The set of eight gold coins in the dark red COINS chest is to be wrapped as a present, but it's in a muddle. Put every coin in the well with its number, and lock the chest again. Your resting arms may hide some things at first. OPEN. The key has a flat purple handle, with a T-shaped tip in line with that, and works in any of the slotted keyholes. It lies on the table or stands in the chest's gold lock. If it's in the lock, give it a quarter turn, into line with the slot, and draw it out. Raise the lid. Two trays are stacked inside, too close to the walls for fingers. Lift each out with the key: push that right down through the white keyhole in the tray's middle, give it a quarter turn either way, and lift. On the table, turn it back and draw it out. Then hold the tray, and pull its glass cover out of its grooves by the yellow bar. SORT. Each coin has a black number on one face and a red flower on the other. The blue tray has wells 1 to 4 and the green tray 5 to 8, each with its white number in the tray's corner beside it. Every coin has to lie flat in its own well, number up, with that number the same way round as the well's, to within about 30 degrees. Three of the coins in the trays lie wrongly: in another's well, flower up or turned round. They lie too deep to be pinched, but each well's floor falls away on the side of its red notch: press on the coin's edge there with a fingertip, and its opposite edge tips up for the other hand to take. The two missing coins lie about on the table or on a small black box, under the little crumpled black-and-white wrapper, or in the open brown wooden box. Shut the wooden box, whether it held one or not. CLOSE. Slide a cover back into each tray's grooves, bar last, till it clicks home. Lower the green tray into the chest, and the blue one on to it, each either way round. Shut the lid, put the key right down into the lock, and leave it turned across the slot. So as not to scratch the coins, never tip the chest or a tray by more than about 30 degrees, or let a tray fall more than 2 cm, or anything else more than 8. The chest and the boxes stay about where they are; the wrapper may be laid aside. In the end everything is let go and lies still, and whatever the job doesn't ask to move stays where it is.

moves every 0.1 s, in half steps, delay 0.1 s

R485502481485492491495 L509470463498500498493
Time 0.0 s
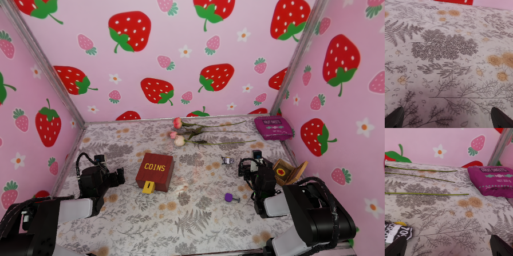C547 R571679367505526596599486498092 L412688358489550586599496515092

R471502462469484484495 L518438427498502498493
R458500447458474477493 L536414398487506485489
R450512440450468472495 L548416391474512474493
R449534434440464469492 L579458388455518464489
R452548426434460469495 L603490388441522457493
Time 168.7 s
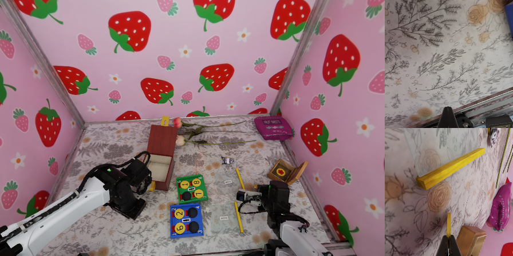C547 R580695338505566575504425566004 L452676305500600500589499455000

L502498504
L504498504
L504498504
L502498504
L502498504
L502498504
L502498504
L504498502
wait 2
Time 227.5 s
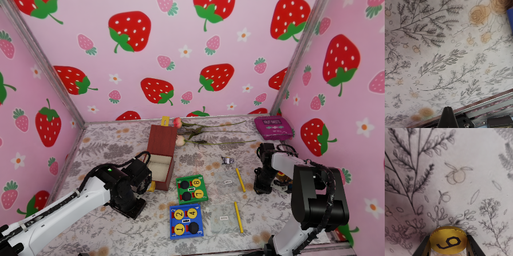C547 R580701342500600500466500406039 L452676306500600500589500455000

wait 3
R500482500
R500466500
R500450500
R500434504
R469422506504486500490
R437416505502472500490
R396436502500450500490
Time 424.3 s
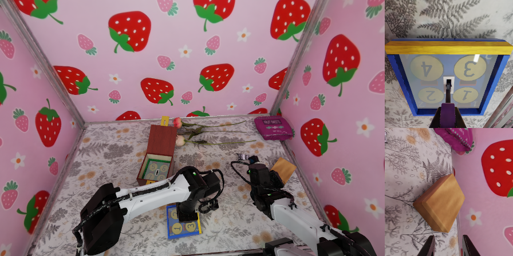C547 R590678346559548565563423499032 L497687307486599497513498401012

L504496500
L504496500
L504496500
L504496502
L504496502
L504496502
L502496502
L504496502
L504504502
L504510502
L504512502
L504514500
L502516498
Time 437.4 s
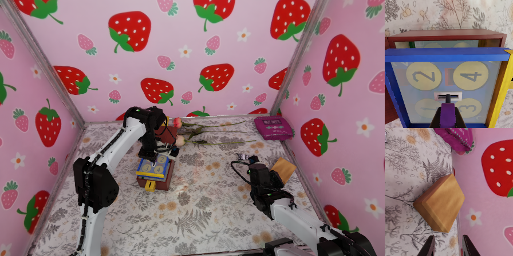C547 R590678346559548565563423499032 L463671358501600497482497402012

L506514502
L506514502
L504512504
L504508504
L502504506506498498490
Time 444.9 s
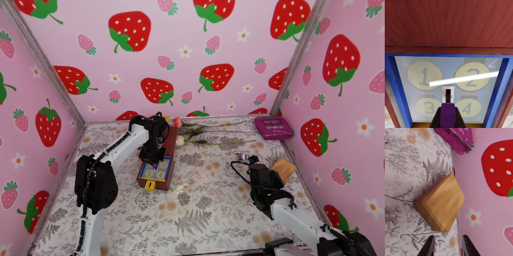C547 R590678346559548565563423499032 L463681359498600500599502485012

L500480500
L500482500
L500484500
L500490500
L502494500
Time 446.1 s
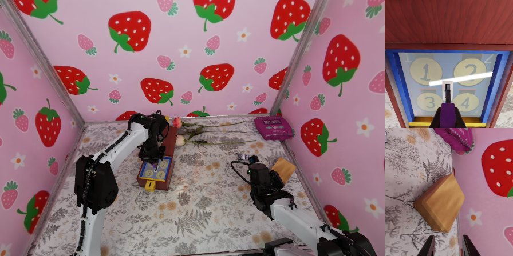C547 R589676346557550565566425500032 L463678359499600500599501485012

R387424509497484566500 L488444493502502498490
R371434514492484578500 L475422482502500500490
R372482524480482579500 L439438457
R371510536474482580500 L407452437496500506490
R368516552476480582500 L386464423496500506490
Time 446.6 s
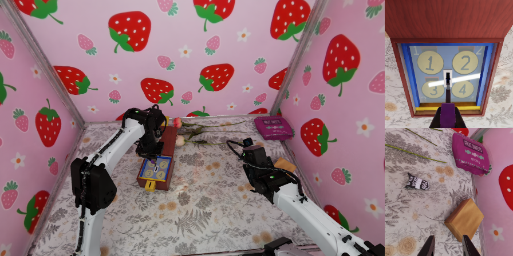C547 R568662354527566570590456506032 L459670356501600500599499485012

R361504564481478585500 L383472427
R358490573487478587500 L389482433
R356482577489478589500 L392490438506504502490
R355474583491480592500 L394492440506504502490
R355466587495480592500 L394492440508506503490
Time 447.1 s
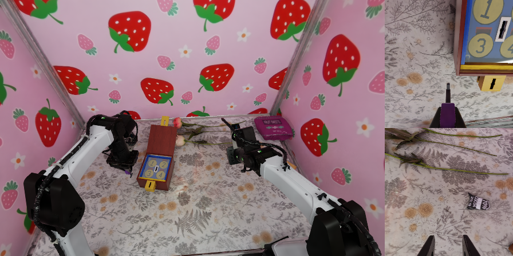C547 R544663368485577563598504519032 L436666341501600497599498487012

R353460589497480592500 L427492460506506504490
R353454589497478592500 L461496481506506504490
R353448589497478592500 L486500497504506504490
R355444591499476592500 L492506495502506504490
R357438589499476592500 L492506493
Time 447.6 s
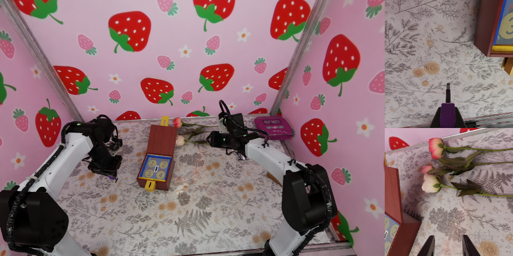C547 R519662385445562555582552524032 L428664337502600500599498486012

R357434587501474592500 L494506494
R357438583502476578500 L494502496
R356440579505480563500 L496496498
R350454569507482541500 L496496498
R349472561508486527500 L496498498
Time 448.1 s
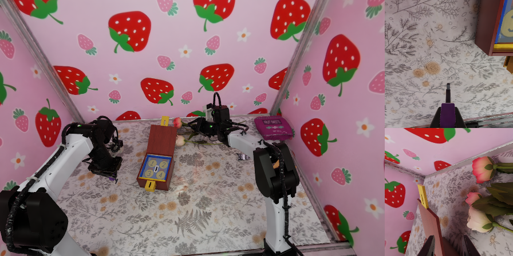C547 R496659405421536549553581526032 L428665336501600500599499484012

R397480536507490517500
R447490516505494508500
R488490503504498504500
R496482506506498504500
R496482506506498504500
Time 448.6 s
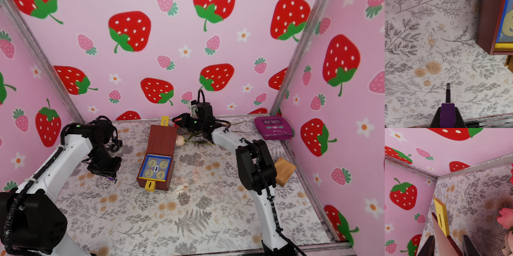C547 R482659408417532546547583528032 L427665336501600501599499484012

R496482506506498504500
R498484506506498504500
R498490504
R498496500
hold
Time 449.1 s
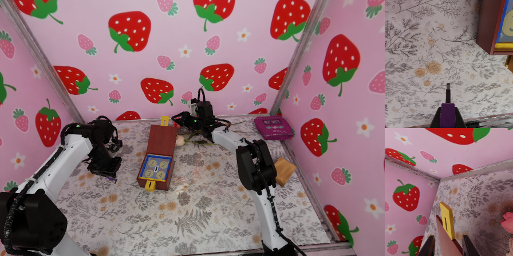C547 R482657409416529547546583531032 L427665336501600501599499484012

hold
hold
R500504500
hold
hold
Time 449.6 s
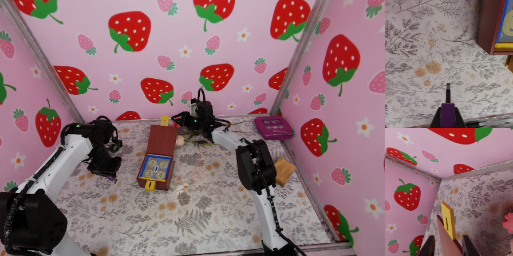C547 R482657409416529546545584531032 L427665336501600501599499484012

hold
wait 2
R477506514
R452514528
R433524537
R425538532494502496500
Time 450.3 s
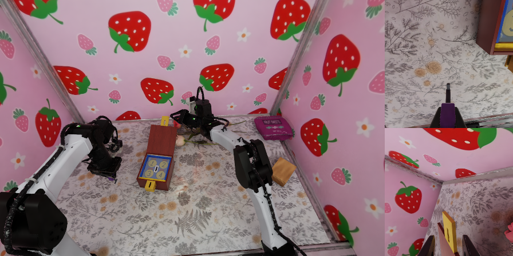C547 R477657416416525548544583534032 L427665336501600501599499484012

R441536512490500493500
R462528495490502493500
R486500477503498486500
R492472469519496481500
R491450455534490475500
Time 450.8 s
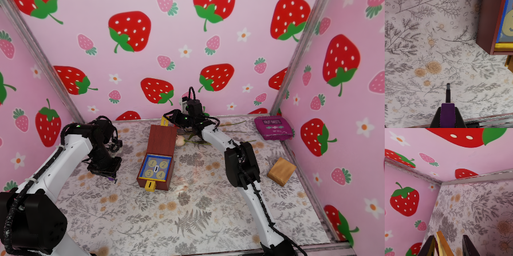C547 R471661417416528546547581536032 L427665336501600501599499484012

R489426439546486469500
R482404420557480466500
R477396408567478461500
R474402392574472454500
R469410377580468448500
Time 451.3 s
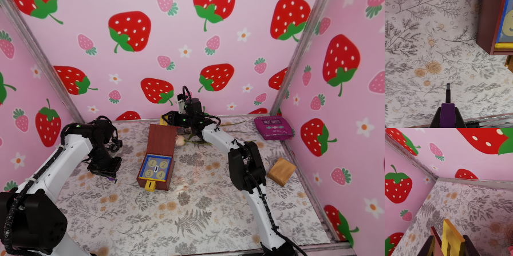C547 R471651407418531548556558559032 L427665336501600501599499484012

R463426357587462440500
R458440340591458435500
R457460324594454431500
R460478316592452429500
R468506319586454430500
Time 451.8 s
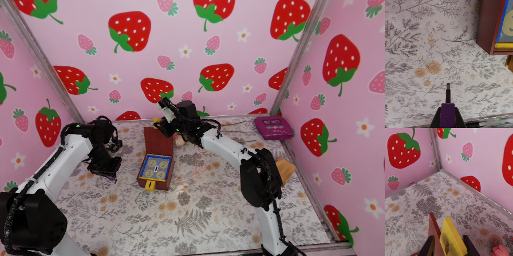C547 R464641381419536546549498587032 L427665336501600501599499484012

R479526328581456432500
R488552345577462440500
R493566357572466447500
R497576379569470457500
R498580398567472465500
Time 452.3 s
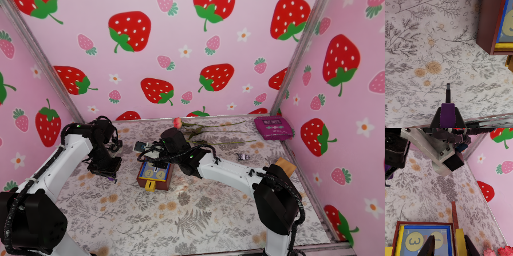C547 R459656347421547540509445583032 L427665336501600501599499484012

R502574416564476471500
R504566426562478475500
R502556442560480481500
R502552452555480484500
R501554466549482486500
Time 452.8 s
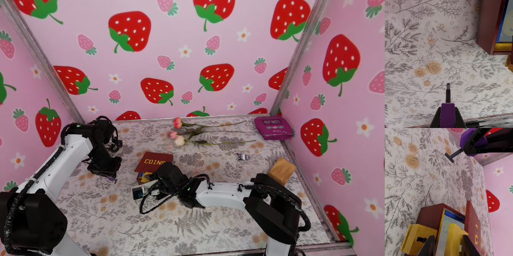C547 R460672334423548541487424564032 L427665336501600501599499484012

R500566474545482485500
R501574482539484483500
R503572486537484483500
R503544490527490488500
R503518490519494493500
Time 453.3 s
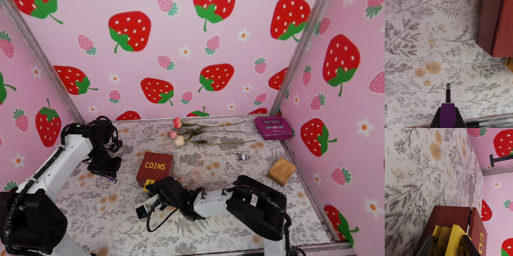C547 R459684332422545543475414544032 L427665336501600501599499484012

R505510490510496495500
R507512488506498494500
R509514487504500494500
R509516487
R509514489
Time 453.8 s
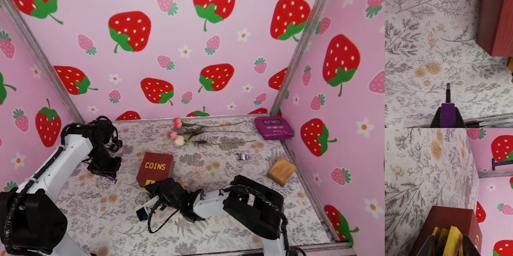C547 R459685331422544544474412540032 L427665336501600501599499484012

R506508494
R504508494
R504508496
R504508496
R504508496
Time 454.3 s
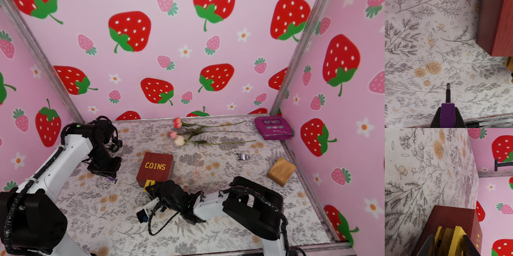C547 R460685331422543545474412539032 L427665336501600501599499484012

R504508496
R504508496
R504508496
R504508496
R504508496
R504508496
R504508496
R536490479494500500500
R567474461490502503500
R601464470465516505500
R607454490445530508500
R605436514435544517500
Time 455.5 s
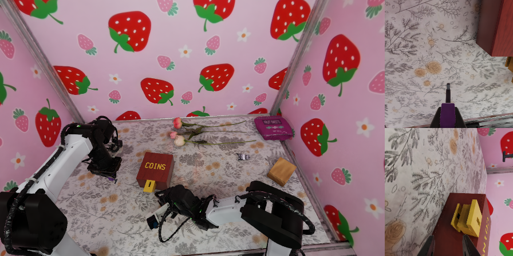C547 R475685323426553542471419551032 L427665336501600501599499484012

R611432523430554519500
R619448519427558516500 L530500502496500502490
R621462511423560512500 L560500503494498502490
R626466508425562510500 L584498504492498501490
R626464506427566510500 L590490507492496501490
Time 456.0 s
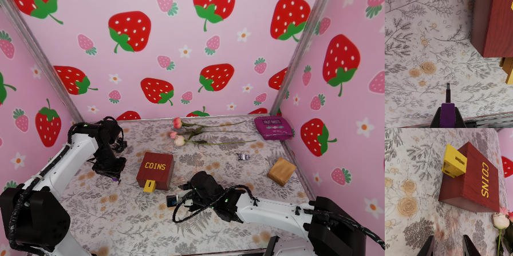C547 R502674326440568542504451587032 L437667337500600497598500481012

R620452507431568511500 L586486507492492501490
R616442511437570513500 L584488502490492501490
R616440509441572514500 L582494498490490501490
R618444505443574512500 L583498494490490501490
R618446501447576510500 L569506493492492501490
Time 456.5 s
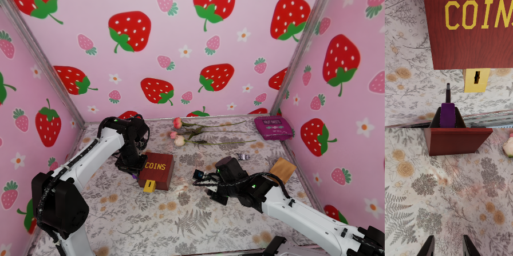C547 R527667328458583537548485587032 L454667339498600492598501482012

R618444501451578508500 L555512494494492500490
R578456498467554508500 L531514494496492500490
R538466497483530509500 L518514499498492500490
R506476498495512510500 L510508501
R493472508501506510500 L508506501
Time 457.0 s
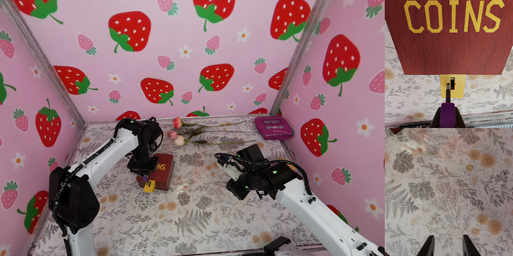C547 R541664326468590531570500572032 L459670339497599490599501484012

R491470515505504510500 L506504498
R490468519507504511500 L504504496
R490470519509502509500 L504504496
R493478515508502507500 L504504496
R495488512506500504500 L504502496
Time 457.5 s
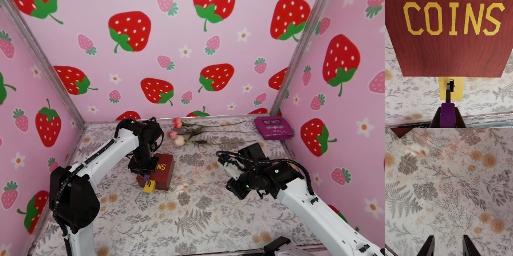C547 R540661327466588532571502571032 L459670339498599490599501485012

R497492510
R497494508
R498496506
R498498504
hold
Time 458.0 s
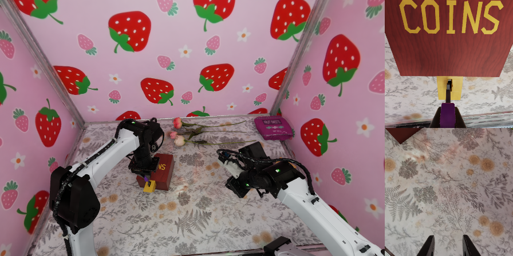C547 R539661328465587533571502570032 L460670338498599490599501485012

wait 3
L502502500
L504506498498502500490
L504506498
L502504498
L500500500
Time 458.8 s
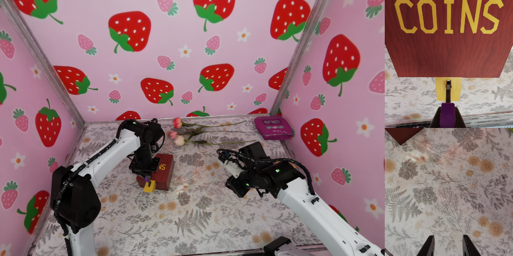C547 R539661328464587533571502570032 L460671338498599489599501485012

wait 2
L500502500
L500508502498502502490
L500510502500500500490
L500512504
L500510504
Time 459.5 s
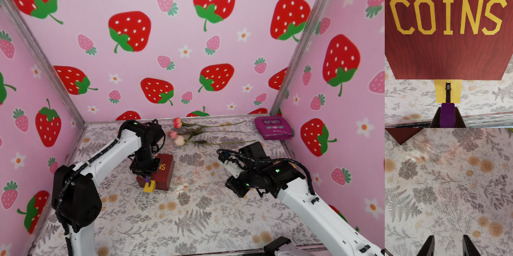C547 R539661328464587533571502571032 L460673338497599488599501485012

L502508506
L500508506504500498490
L500510504506500498490
L500512502510500497490
L500504500518500495490
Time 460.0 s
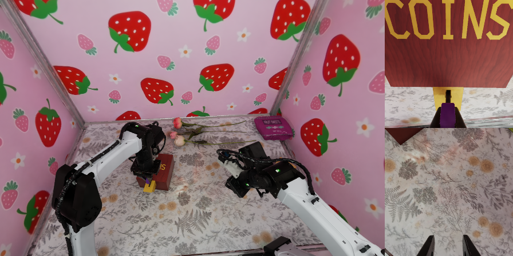C547 R539661328464587533571502571032 L460677338497599489599501485012

L500496498522500496490
L500494496526500496490
L500490498518498497490
L500486500512498497490
L500484502508498499490
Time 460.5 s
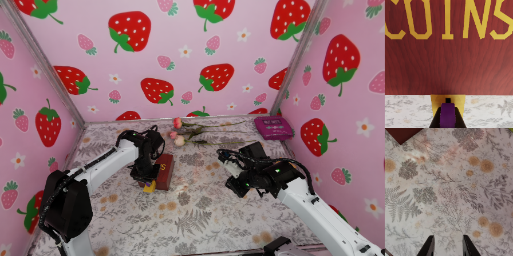C547 R539661328464587533571502571032 L460679337499600498599501485012

L500484500506500498490
L498484498
L500482498
L500482498
L500486500
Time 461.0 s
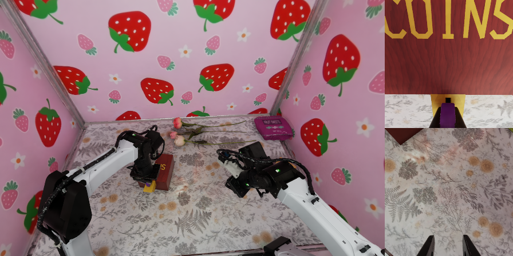C547 R539661328464587533571502571032 L460677337499600500599501485012

L500492500
hold
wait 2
L500508500
L500514502
L500516500
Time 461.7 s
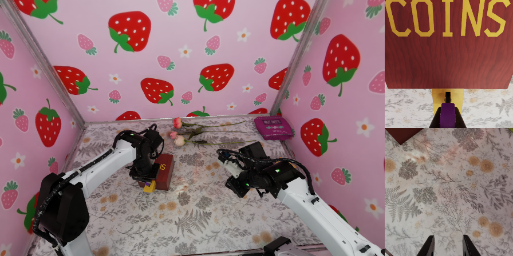C547 R539661328464587533571502571032 L460677337500600501599501485012

L500520502
L500522502
L500520502
L500516502
L500512502
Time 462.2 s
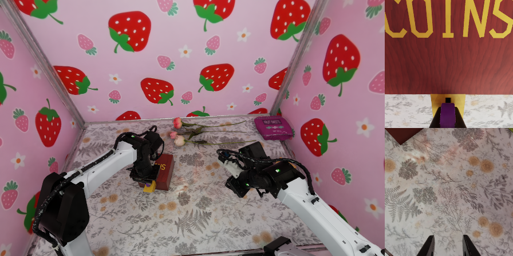C547 R539661328464587533571502571032 L460679337500600501599500485012

L500510502
L500510502
L500510502
L500508502
L500508502
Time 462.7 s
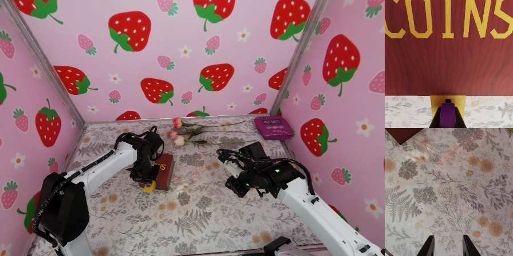C547 R539661328464587533571502571032 L460679337500600501599500485012

L500508502
L500508502
L500508502
L500508502
L500506502
L502506502
L502506500
L500506502
L502506502500544500490
L502506502500588500490
L504506500500626500490
L504506500500648502490
L504506500500658502490
L502506498500664502490
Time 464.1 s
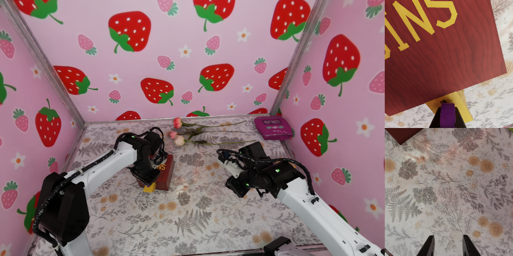C547 R539661328464587533571502571032 L461679337501600501570500429012

L502506498500666502490
L502506498500668502490
L502506498500624502490
L502506498500578502490
L502506498500542502490
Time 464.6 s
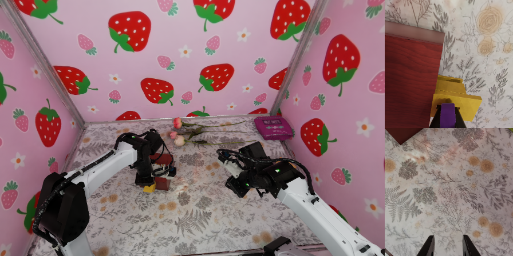C547 R539661328464587533571502571032 L461679337502600499496499400012

L502506498500524502490
L502506498500514500490
L502506498498508500490
L502506498500506500490
L502506498
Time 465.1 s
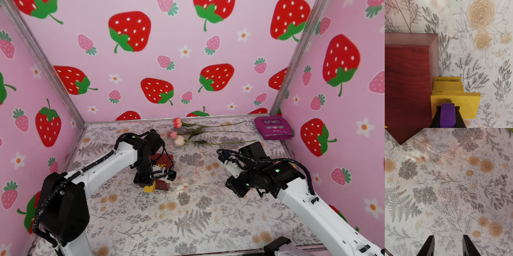C547 R539661328464587533571502571032 L461679337501600499488499401012

L502506498
L502506498
L502506498
L502506498
L502506498
L502504500
L500502500
L502502500498504500524
L502502500498504500524
L500502500500502500519
L500494500
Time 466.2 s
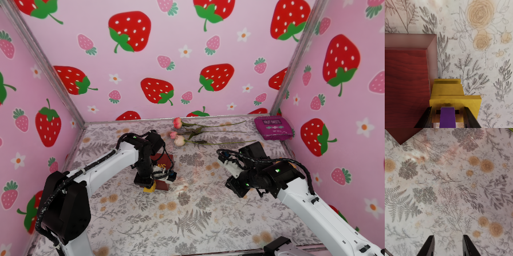C547 R539661328465587533571502571032 L461680336501600497487497401034

L500472500
L500448500
L500426500
L502408500
L476418476
L450436450
